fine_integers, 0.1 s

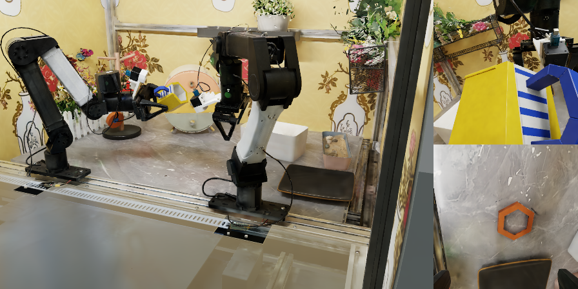R 148 -205 179, 20 5 -98, 98 7 20, 94. L 182 17 226, 17 -98 7, -93 -19 -33, 68. Camera -887 -568 528, 87 34 -34, 37 -93 0
14756,-20530,17882,20544,22056,2580,9389,18191,1723,22556,11309,-13296,16190,6769

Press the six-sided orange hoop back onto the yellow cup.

15467,-21438,14981,20793,22830,1491,9420,18191,1723,22551,11331,-13276,16194,5748
